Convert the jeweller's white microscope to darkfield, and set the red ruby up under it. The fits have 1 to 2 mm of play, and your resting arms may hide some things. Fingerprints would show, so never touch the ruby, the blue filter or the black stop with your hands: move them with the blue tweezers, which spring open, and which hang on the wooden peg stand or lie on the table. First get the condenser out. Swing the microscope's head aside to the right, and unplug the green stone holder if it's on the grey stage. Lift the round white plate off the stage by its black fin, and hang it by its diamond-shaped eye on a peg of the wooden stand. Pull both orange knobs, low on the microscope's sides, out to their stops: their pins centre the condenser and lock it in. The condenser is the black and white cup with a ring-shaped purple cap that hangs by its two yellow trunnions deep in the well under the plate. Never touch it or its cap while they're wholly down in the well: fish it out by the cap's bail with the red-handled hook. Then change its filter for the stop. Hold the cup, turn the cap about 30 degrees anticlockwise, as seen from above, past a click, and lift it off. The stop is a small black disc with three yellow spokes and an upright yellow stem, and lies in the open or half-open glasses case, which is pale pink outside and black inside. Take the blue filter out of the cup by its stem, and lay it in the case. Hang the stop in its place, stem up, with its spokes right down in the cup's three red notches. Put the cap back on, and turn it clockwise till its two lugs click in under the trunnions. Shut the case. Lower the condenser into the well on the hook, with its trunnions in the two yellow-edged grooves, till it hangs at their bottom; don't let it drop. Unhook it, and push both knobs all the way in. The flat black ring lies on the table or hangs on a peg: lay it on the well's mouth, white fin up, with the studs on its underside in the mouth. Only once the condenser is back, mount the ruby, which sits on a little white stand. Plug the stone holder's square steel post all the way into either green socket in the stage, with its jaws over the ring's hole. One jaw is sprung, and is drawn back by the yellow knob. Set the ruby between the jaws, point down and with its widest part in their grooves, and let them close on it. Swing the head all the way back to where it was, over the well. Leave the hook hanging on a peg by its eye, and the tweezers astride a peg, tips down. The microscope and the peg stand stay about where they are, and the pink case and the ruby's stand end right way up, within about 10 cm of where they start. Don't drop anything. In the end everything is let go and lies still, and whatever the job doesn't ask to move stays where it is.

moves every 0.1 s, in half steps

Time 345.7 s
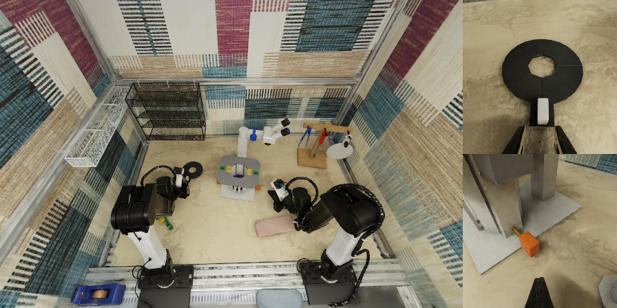C551 R543710364442542570577500564000 L441715382521553582597499476028

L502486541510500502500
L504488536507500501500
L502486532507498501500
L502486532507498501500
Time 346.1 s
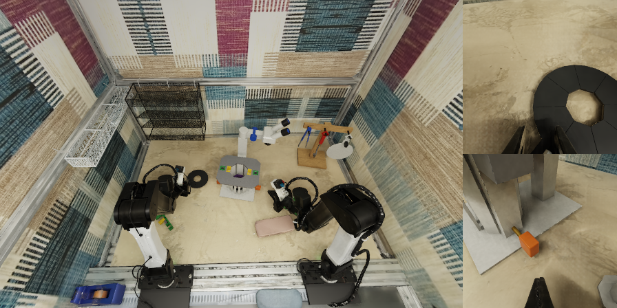C551 R543710364442542570577500564000 L441716385521553582597499475028

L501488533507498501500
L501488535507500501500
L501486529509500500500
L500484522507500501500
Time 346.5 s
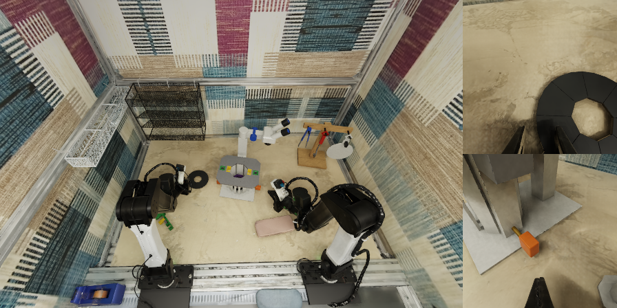C551 R543710364442542570577500564000 L442716387521552583597500476028

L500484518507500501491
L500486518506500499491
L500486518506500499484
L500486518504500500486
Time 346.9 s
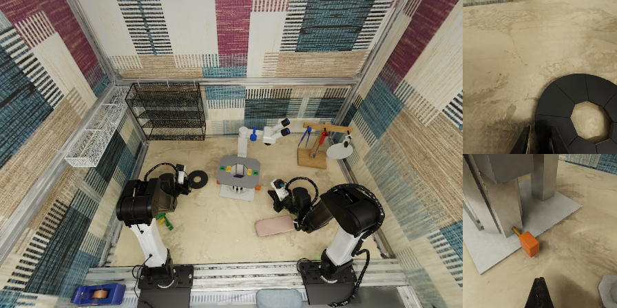C551 R543710364442542570577500564000 L441716388521552583597500476018

L501486515504500500487
L501488511504500500492
L502494504503500501492
L501496502502500499492
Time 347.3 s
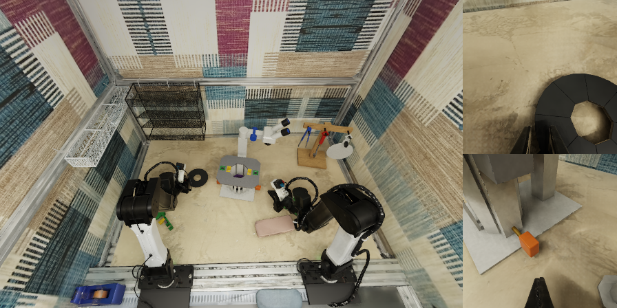C551 R543710364442542570577500564000 L442715389521550584597500476018

L501496502
L501496502
L499496503
L499496503
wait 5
